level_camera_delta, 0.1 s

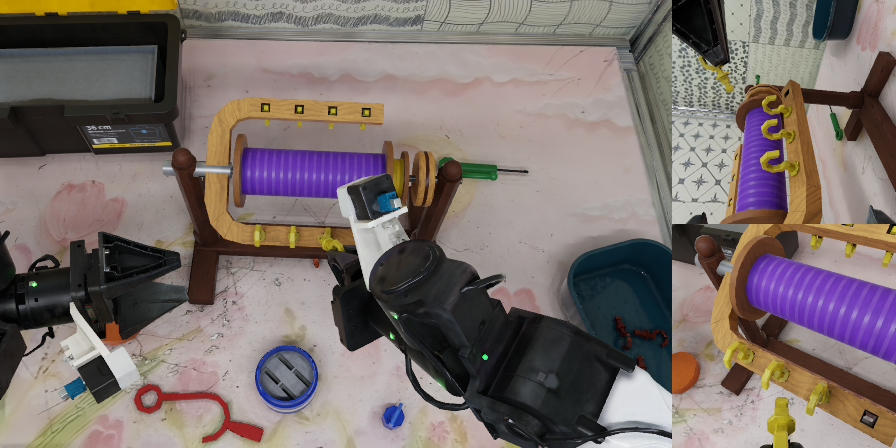R 30 580 239, -49 56 67, 86 16 49, 5. L -146 636 236, 97 8 21, -5 99 -16, 66. Camera 843, 4 90 43, 100 -4 0

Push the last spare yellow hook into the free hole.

R515503503481520488495 L495512520527490503501
